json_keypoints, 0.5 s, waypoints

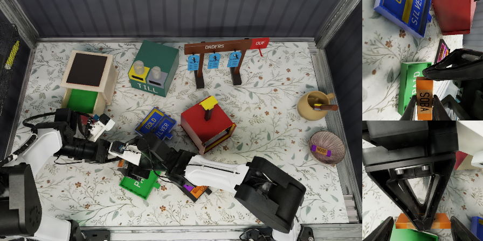R 240 163 85, 22 79 -58, 97 -24 4, 71. L 246 182 85, -3 -81 -58, -17 -57 80, 19. Camera 1 2 928, 40 -1 -92, -1 -100 1
{"right": {"points": [213.4, 68.7, 154.0, 196.2, 174.1, 82.8, 284.3, 151.9, 86.8]}, "left": {"points": [249.3, 279.5, 154.3, 242.3, 170.9, 100.2, 249.1, 193.0, 68.9]}}

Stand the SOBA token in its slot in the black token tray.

{"right": {"points": [214.0, 68.4, 153.7, 206.1, 171.7, 83.0, 276.4, 153.8, 86.3]}, "left": {"points": [248.9, 279.4, 154.4, 240.4, 166.5, 106.4, 249.7, 197.4, 62.7]}}
